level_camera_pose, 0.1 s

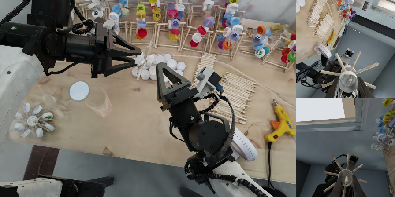R 30 440 214, -45 -17 88, -14 98 13, 16. L -32 426 238, 94 33 3, 29 -88 38, 29. Camera 700, 0 95 31, 100 0 0
R508610304455483588486598513016 L492607309594533503529412538029

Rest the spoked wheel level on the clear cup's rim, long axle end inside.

R508611303455484588487598512057 L492606309594533503529412538017
